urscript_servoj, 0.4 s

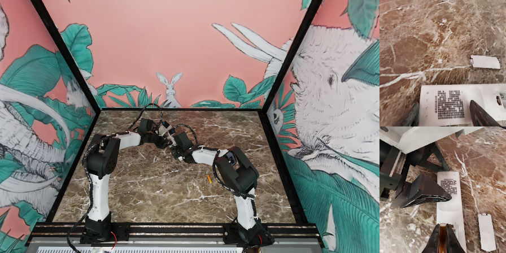R joints 40 114 71 -1 4 3, 406 26 59, 58 42 -70, 58 -81 0, 9. L joints -20 125 79 -5 33 22, 476 73 27, 36 -67 -65, -80 -58 16, 65. Camera -119 -57 880, 63 0 -77, 1 -100 0
servoj([0.7061, 1.9923, 1.2460, -0.0203, 0.0625, 0.0481]) # right
rq_move(229) # right
servoj([-0.3425, 2.1847, 1.3790, -0.0828, 0.5749, 0.3862]) # left
rq_move(73) # left

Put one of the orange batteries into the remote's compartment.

servoj([0.7032, 2.0044, 1.2363, 0.0124, 0.0701, 0.0533]) # right
rq_move(245) # right
rq_move(76) # left
